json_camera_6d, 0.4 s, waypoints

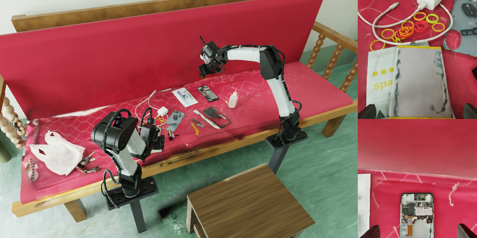R 163 -268 1436, -24 24 94, 90 -31 31, 77. L -131 96 1198, 6 -15 99, 100 6 -5, 87. Camera 925, 0 -72 -69
{"right": {"position": [0.163, -0.268, 1.436], "rotation": [-0.371, -0.918, 0.141, 0.896, -0.314, 0.315], "gripper": 0.077}, "left": {"position": [-0.131, 0.096, 1.198], "rotation": [0.051, -0.986, -0.156, 0.997, 0.060, -0.049], "gripper": 0.087}}

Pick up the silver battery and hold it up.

{"right": {"position": [0.163, -0.268, 1.436], "rotation": [-0.371, -0.918, 0.141, 0.896, -0.314, 0.315], "gripper": 0.077}, "left": {"position": [-0.129, 0.093, 1.206], "rotation": [0.051, -0.983, -0.177, 0.996, 0.063, -0.059], "gripper": 0.087}}
